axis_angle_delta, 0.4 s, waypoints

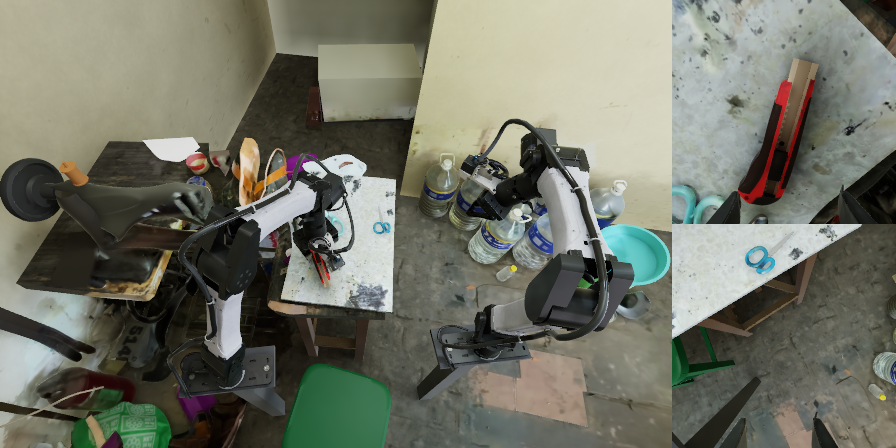R 270 -312 225, 33 36 -87, 71 -70 -2, 34. L 269 76 87, -9 1 -100, -47 88 6, 55. Camera -200 50 905, 56 -3 -83, -10 -99 -3

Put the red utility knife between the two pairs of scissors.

right rotation: 0.27 -0.68 0.68 0.1; gripper: 3.5
left position: -1.2 -0.6 -6.4; rotation: -0.44 0.89 0.10 11.2; gripper: 5.6
